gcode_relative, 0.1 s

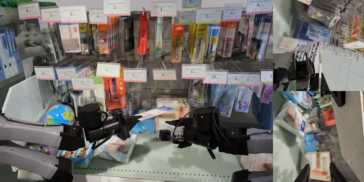R 170 -65 229, 69 68 -24, 33 0 94, 36. L 152 47 274, 56 -83 6, 24 23 94, 2. Camera -484 -8 642, 92 9 -38, 10 -99 0

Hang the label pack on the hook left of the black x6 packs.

T1 G91 G1 X1.3 Y3.4 Z2.2 A-0.5 B-0.3 C0.7 S36.4
T2 G91 G1 X-7.0 Y4.0 Z12.0 A-2.9 B-1.9 C-1.2 S0.0
